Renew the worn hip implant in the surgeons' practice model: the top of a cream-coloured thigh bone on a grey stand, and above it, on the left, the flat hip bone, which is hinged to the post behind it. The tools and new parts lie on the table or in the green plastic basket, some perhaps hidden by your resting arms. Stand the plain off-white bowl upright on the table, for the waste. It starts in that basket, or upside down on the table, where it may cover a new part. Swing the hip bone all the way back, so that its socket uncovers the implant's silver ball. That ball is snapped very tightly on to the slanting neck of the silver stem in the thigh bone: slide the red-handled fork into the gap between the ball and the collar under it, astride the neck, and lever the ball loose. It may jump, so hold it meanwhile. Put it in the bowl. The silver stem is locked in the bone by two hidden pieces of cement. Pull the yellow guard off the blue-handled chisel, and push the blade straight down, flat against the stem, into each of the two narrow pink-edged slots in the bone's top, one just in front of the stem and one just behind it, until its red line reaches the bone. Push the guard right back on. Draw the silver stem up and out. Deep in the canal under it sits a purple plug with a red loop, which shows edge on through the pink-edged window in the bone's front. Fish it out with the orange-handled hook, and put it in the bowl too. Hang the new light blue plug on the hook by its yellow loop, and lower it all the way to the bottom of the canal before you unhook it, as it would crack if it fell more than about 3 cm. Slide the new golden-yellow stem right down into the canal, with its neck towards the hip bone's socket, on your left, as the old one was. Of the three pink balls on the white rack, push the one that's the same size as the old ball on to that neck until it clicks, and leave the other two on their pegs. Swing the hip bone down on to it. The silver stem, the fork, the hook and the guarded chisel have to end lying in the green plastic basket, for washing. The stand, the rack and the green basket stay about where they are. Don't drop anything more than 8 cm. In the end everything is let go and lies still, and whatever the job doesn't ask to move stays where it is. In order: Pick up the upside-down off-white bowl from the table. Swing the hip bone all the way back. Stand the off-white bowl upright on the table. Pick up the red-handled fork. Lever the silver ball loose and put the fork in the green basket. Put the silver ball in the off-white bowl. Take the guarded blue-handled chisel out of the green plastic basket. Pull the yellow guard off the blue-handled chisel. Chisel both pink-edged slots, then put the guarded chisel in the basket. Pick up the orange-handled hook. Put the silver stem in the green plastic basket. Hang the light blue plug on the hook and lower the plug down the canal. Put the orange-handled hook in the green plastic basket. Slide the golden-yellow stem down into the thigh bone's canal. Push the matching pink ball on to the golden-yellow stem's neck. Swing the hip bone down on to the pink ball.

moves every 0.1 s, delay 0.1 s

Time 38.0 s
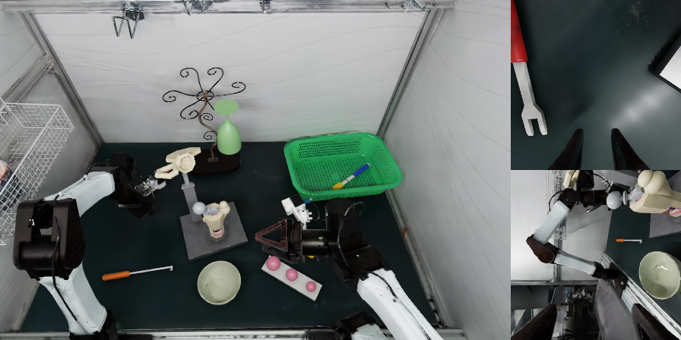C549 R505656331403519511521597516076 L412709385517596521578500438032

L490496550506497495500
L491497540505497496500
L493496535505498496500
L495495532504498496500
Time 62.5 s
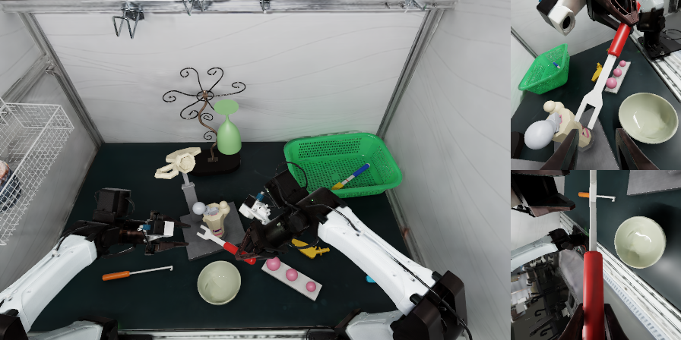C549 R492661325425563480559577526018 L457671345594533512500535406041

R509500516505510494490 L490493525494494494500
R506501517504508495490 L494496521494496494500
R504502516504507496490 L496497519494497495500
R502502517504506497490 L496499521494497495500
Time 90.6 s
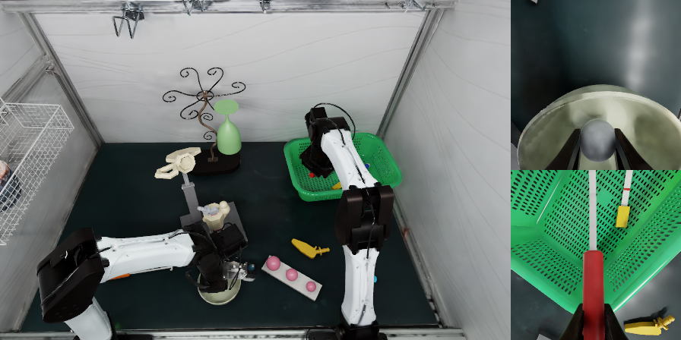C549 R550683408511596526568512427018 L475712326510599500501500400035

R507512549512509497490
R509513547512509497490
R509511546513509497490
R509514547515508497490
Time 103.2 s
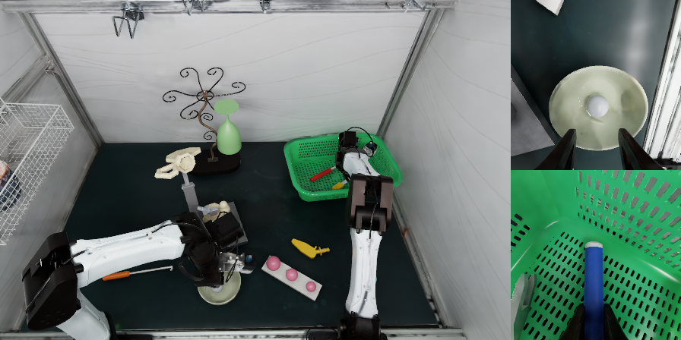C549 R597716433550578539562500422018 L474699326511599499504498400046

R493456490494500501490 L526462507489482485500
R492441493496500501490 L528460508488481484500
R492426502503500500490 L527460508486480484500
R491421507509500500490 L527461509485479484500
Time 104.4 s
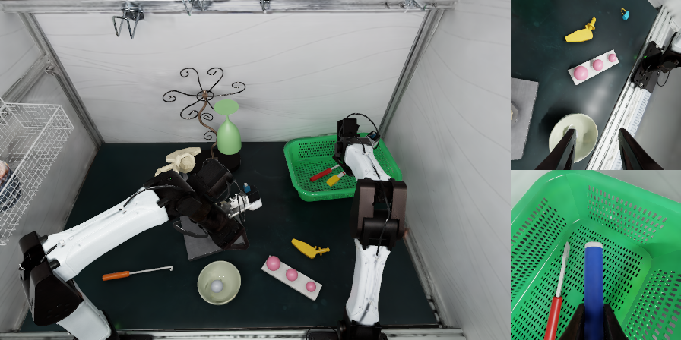C549 R583690419540578548563514424018 L493665337556582494550461423046

R471453488523499507490 L522478512492489489500
R469454483523500508490 L520478512494490489500
R476456493520500506490 L518482511496493491500
R476456492521500506490 L515486510497496492500
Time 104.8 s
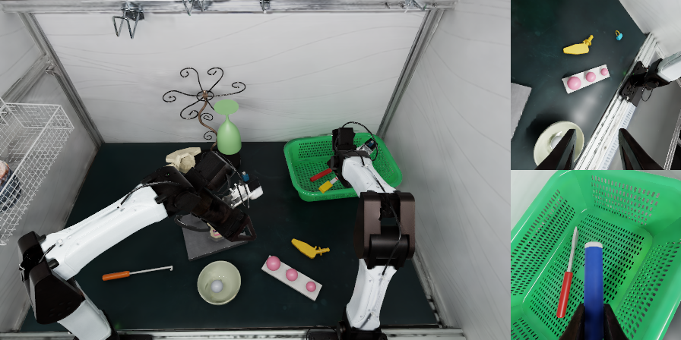C549 R576687411535576555563524426018 L497661338562578496554453430046

R475458489521500506490 L513488509498497493500
R470462478520499507490 L512489509499498494500
R476460487518499506490 L512490508499499495500
R476457489520500507490 L511491507500500495500
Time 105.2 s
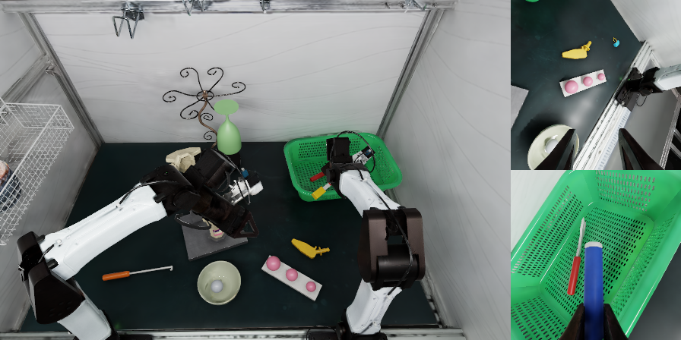C549 R568683402530571563562536430018 L498659339565576497555450433046

R476459487520501507490 L510494507500500496500
R471463477520500508490 L509496506500500497500
R477464485517500506490 L509497506500500497500
R480461485519501506490 L509497506500501497500
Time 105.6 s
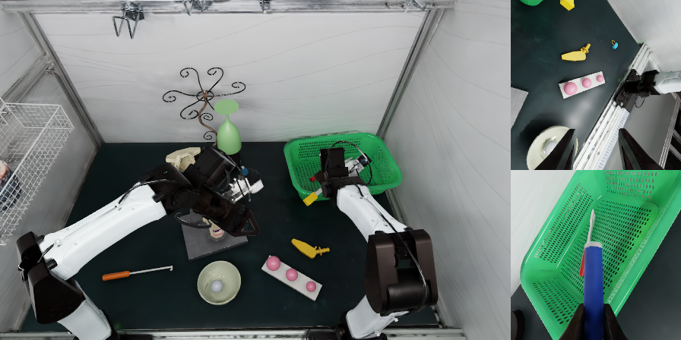C549 R561679396525567570561545435018 L498658340565576497555450433046

R479462484519502506490 L508497505500501497500
R474464475519502507490 L505497504
R481465483517502506490 L503497502
R483463484518503506490 L501497501
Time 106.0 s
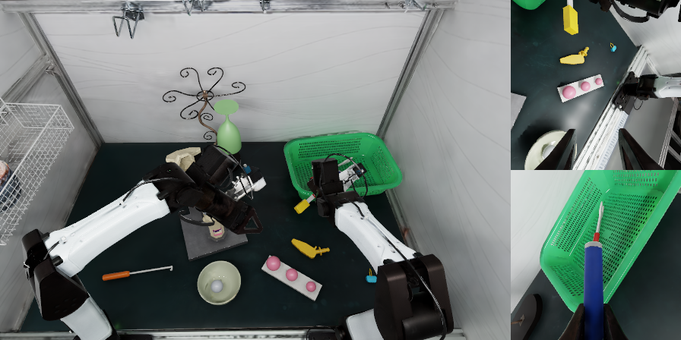C549 R553676387520562576560554441018 L500658341567574496553449433046

R482465482519503506490 L501499500
R475466475519502507490
R482466482517502506490
R484464483518503507490 L499502500
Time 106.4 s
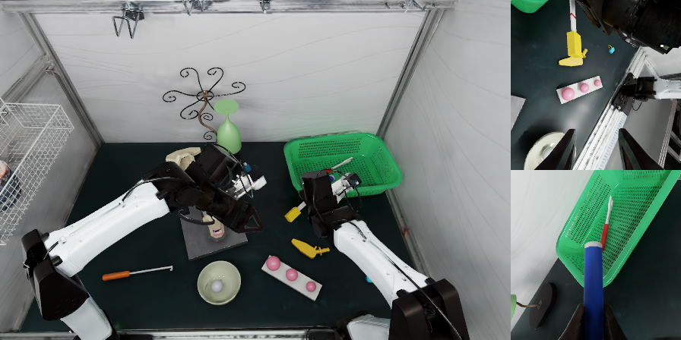C549 R544671378514554583558563449018 L501657341568573497553448432046

R483466481518503508490
R476467474518502509490
R484468481516502508490
R488468484516504508490
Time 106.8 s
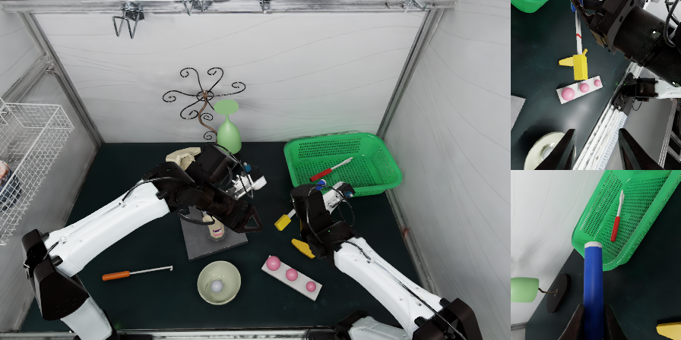C549 R535667370509546588557571458018 L501657341568574497553448432046

R490471485515504508490
R487473484514503507490
R489472486514503508490
R494473489513504508490
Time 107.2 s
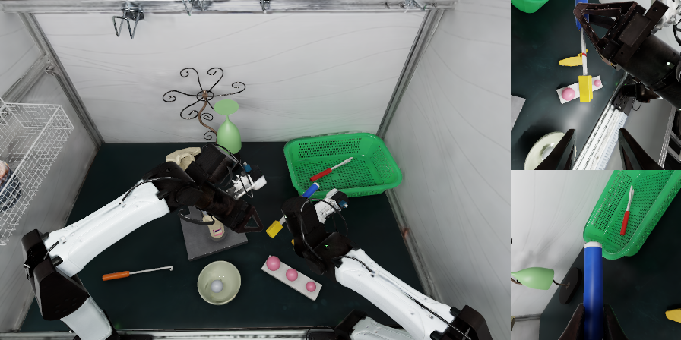C549 R530665365506540591555575463018 L501657341568574497553448432046

R499476493511505507490
R500477495510504506490
R499478495509504506490
R498479494509502506490
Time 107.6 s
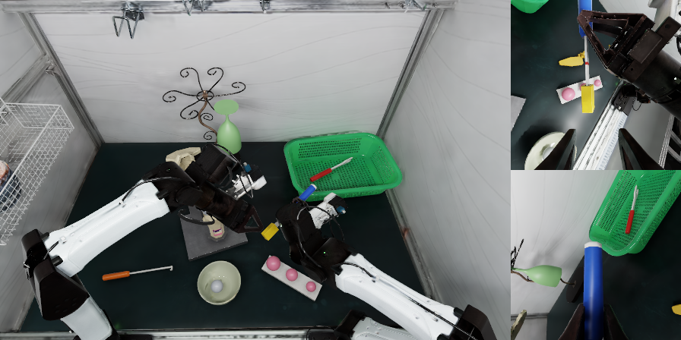C549 R529663363506536593553578466018 L501657341568574497553449432046

R497479494509502506490
R498479494509502506490
R497479494508502506490
R500480496508502506490
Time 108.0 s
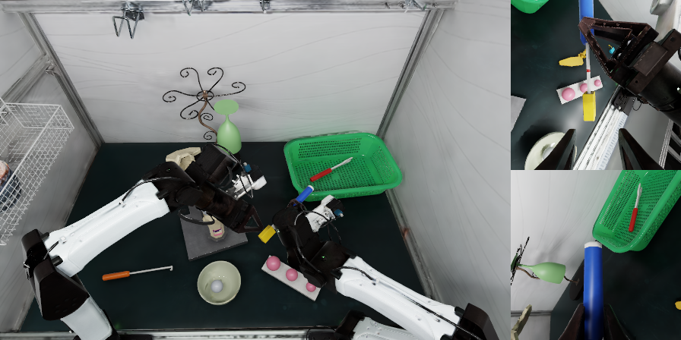C549 R526663361504534594553579469018 L501657341568574497552449432046

R502481497507503506490
R504481499507503506490
R503482499506503505490
R503482499506503505490
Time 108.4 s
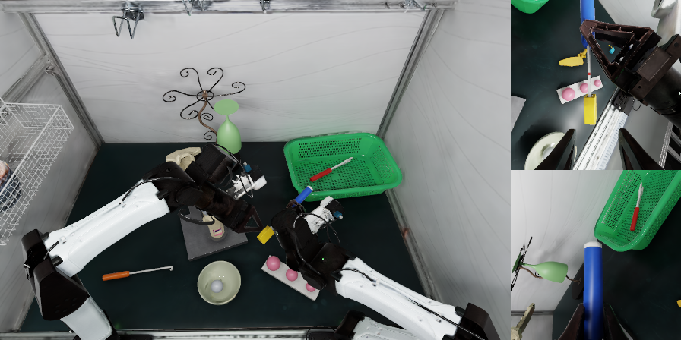C549 R526662361504533594552580469018 L501657341568574497552449432046

R503482499506502505490
R502483500505502505490
R501487500504501504490
R500492501502501502490
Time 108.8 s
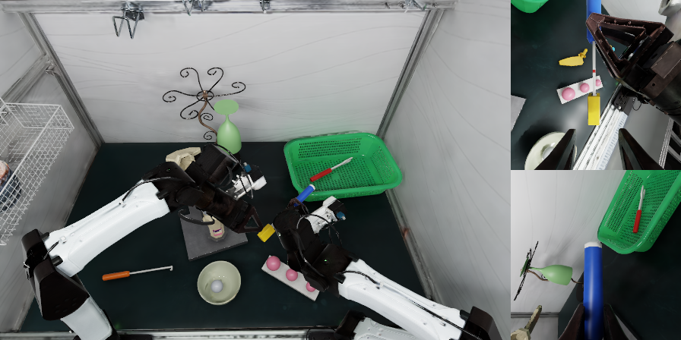C549 R527660360505530595549582471018 L500657341568574497553449432046

R499494501
R499495501
R499496500
hold
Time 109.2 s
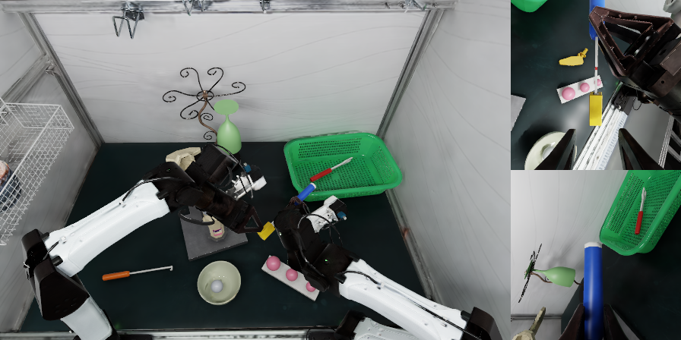C549 R527658360506529596548583472018 L500657341567574496553449432046

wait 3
L505502500501500500500
L509505500502500499500
L514510501
L516512502503500500500
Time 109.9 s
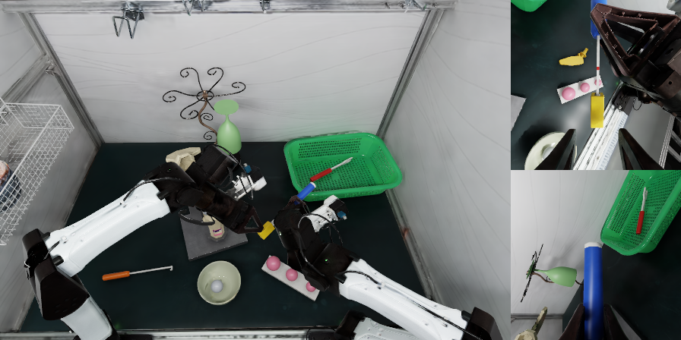C549 R527658360505529596547584472018 L501659342567574496553449432046

L517510502503500499500
L514505500
L512503500
L512502501
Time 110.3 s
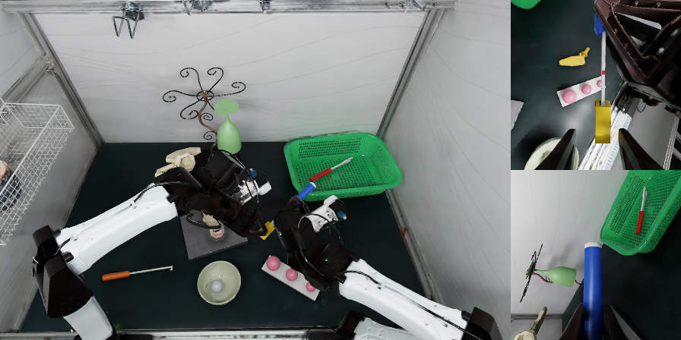C549 R527658360505529596548583472018 L503663342567574497553450431046

L513503500
L513505500
L511504500
L510503499
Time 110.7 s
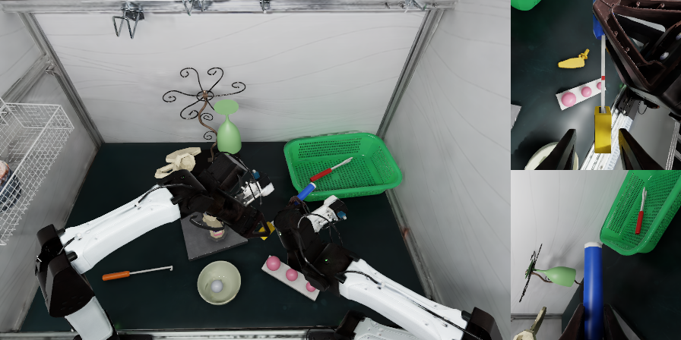C549 R527658360505529596548583472018 L505664342567574497552450431046

L509502498501499500500
L508501498
L507500499
L506498500
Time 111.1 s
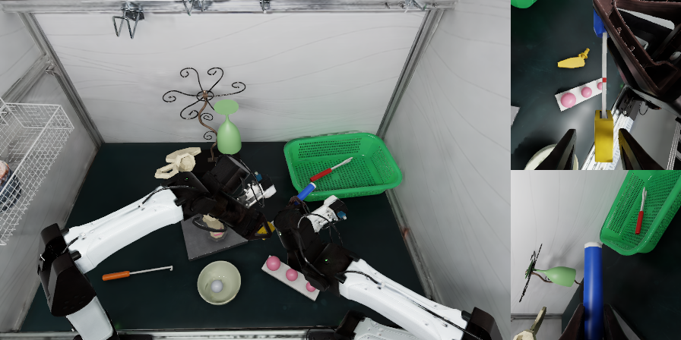C549 R527658360505529596548583472018 L506666342566575497553450431046

L506497500
L506497499
L505497500
L504496500
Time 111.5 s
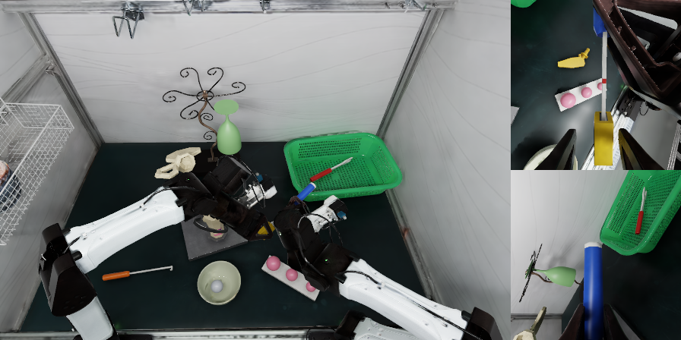C549 R527658360505529596548583472018 L507666341566575497553451431046

L502497501
L501497501
L501497501
L501498500
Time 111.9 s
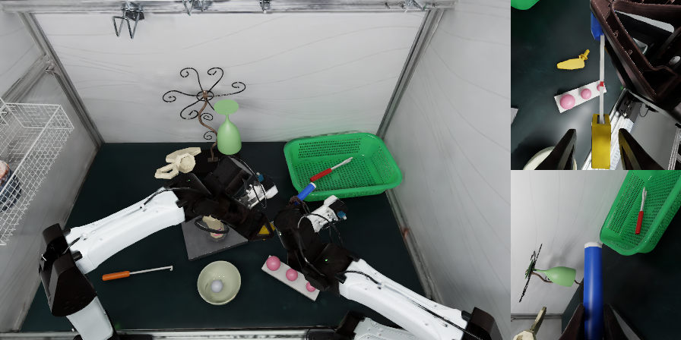C549 R527658360505529596548583472018 L507665342567575498553451431046

L501498500
L501498500
L501498500
L500498500
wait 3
L500499500500500500460
L500499500500500500460
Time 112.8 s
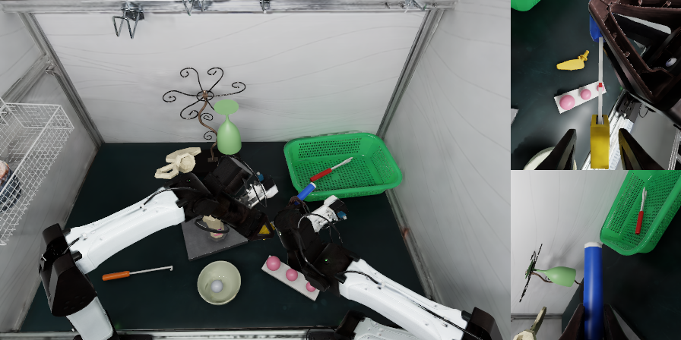C549 R527658360505529596548583472018 L508665342567574498553451431036

L500500500500500500475
L499501501500500500486
L499501501500500500486
L499501501500500500486
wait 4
R499501501500500500524
R499501501500500500524
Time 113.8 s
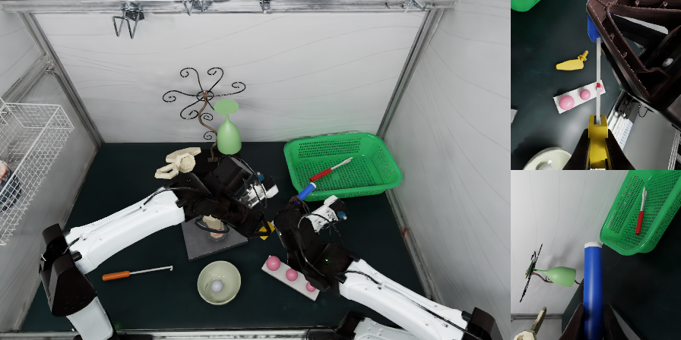C549 R527658360505529596548583472020 L508665341567574498553450431015

R499501501500500500520
R499501500
hold
hold
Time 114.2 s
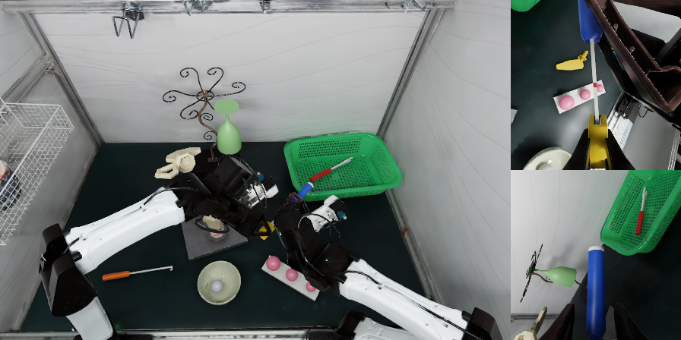C549 R527658360505529596547584472041 L508665341567574498553450431016

R501502500
R502502499
R505503493499503498500
R509504486498504497500
R510505473495504497500
R512504463493503497500
R511505459489499500500 L501499499
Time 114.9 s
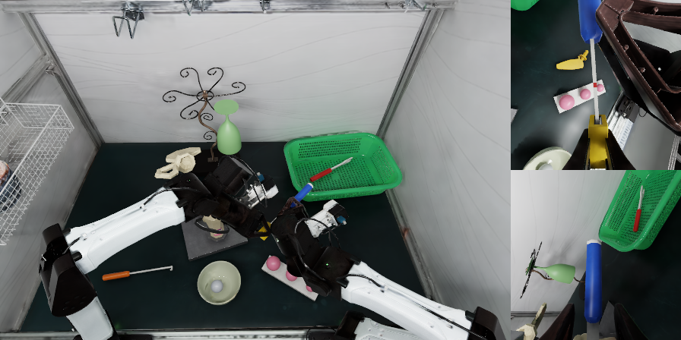C549 R525657354504531595547583471041 L508665341567574498553451431016

R512510460485496502500
R516515465481495503500 L501499497499503499490
R516519469478493504500 L501500496498505497490
R516520470476492506500 L502504489496510496490
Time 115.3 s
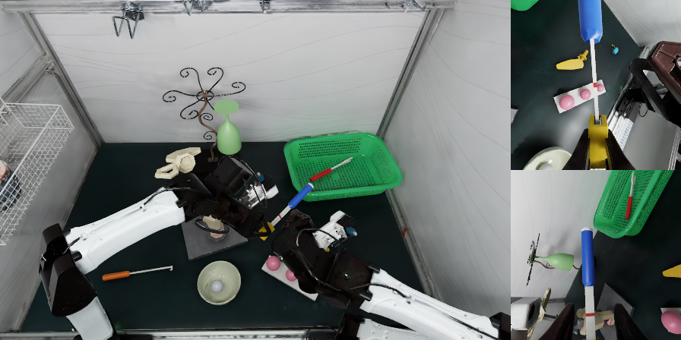C549 R527656344495542591542583464041 L508665341567574497551450430016

R515520470475490507500 L502508482493515494490
R516519470475490508500 L502513479491519494490
R515519469475489508500 L501516477490521493490
R512520468476488507500 L502517475489522493490
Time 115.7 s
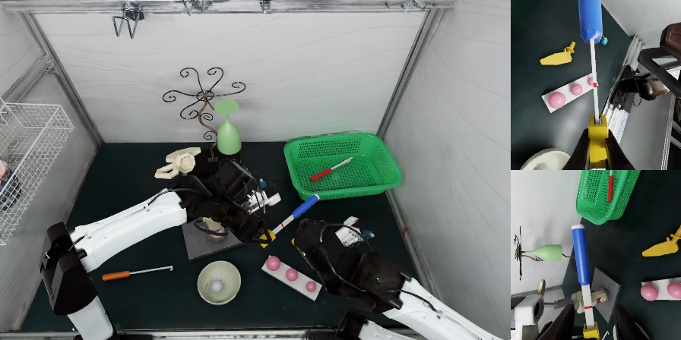C549 R534656338484557581534580451041 L508669336569570482538444427016

R509520469478487506500 L501515474489521493490
R503519473481487504500 L500509478490518494490
R501516477485487503500 L499506480491515495490
R498512480488488502500 L497504482492513495490
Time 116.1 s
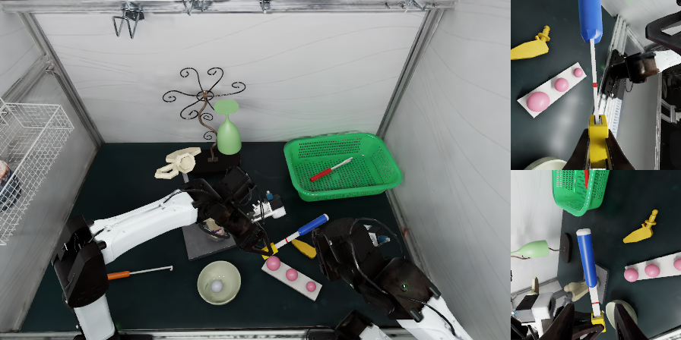C549 R538659333475568569531574440041 L509675331567565465523437426016

R499510483491490501500 L497502483492511496490
R499508484492491501500 L497502485492510497490
R500507486493493501500 L497503486492509498490
R502505489495495501500 L498504487492508498490
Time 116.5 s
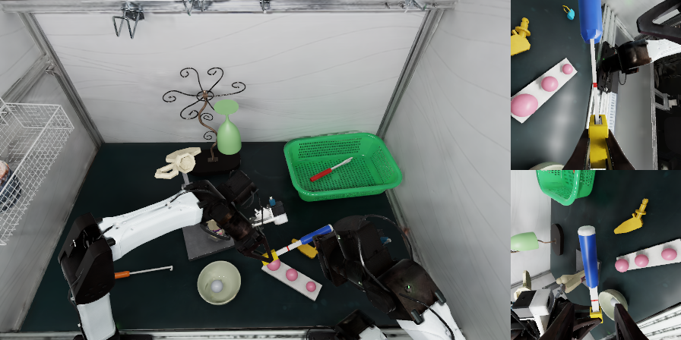C549 R538661330470571563532570436041 L509677328566562456514434427016

R502504491496496500500 L499502488493507498490
R503504493497497499500 L499499489493506498490
R502503494498497499500 L499497491494505499490
R501503494498497499500 L499496492495503499490
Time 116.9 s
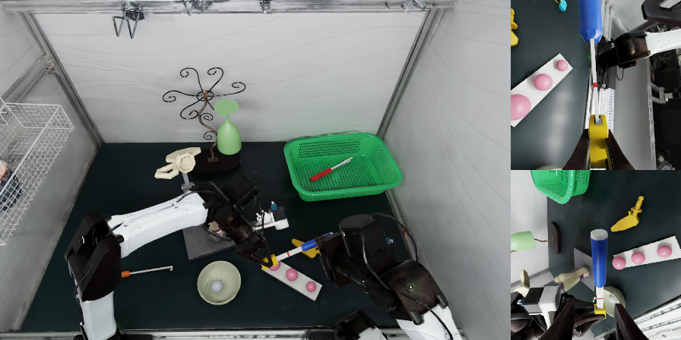C549 R539661330469572562531569435041 L509679326564560452509432428016

R501503494498497499500 L499494494495502499490
R501503494498498499500 L500492494496502499490
R501503495 L500492494496502499490
R501503496 L500493495496501499490
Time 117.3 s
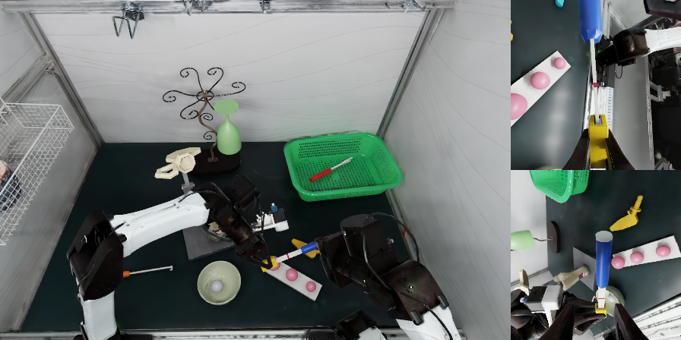C549 R539661329468573561532569435041 L509679326563559450509431429016

R500502497 L500495498
R500501498 L500498499
hold
hold
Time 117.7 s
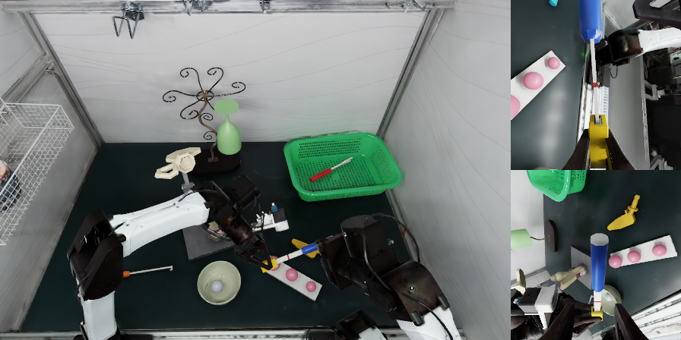C549 R539661328468574560533568434041 L509677325564557448507428430016

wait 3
R497502503501498501500
R494503506502496503500
R493511511501496503500
R494518515500497503500
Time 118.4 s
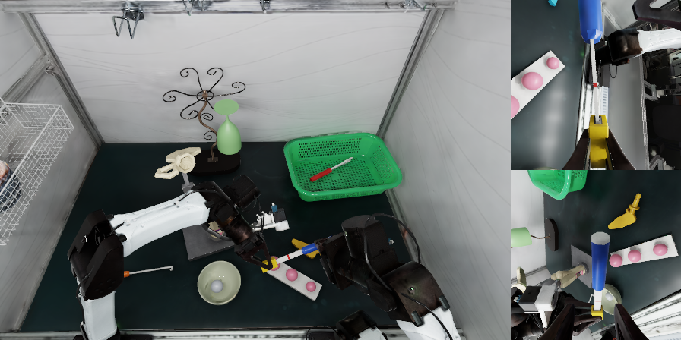C549 R539662329467573560533568435041 L509677325564557448507428431016

R494516512500497502500
R494513513500498502500
R493511514501498502500
R494514514
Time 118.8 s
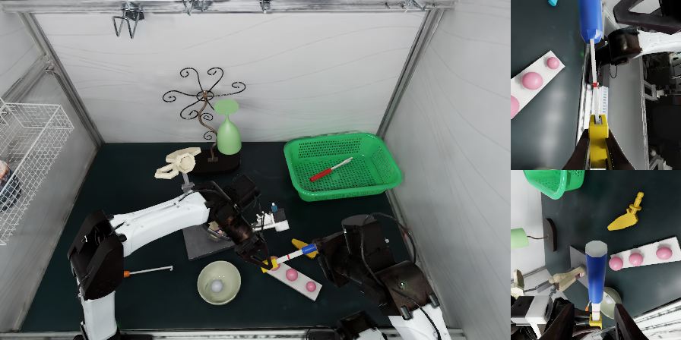C549 R538666331465573559533568435041 L509677325564557448507428431016

R495514512
R495511511
R494510511
R494510511
